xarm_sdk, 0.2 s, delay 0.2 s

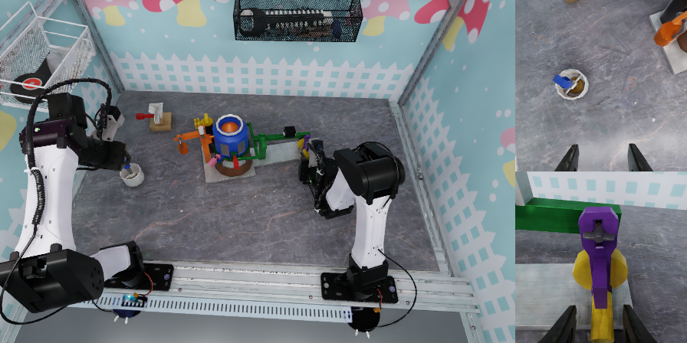R 418 -179 37, 94 23 -26, 24 -97 0, 37. L 236 339 228, 48 -6 -88, -12 -99 0, 38. Camera -198 -32 845, 56 2 -83, 5 -100 1
right.set_servo_cartesian([418.4, -178.7, 36.6, -179.7, -74.8, 13.6])
right.set_gripper_position(343)
left.set_servo_cartesian([236.3, 338.5, 227.5, -179.9, -28.9, -7.2])
left.set_gripper_position(352)

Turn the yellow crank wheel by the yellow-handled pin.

right.set_servo_cartesian([420.3, -179.2, 34.5, -179.8, -74.5, 13.8])
right.set_gripper_position(341)
left.set_servo_cartesian([237.4, 336.2, 228.7, -180.2, -29.3, -7.5])
left.set_gripper_position(362)
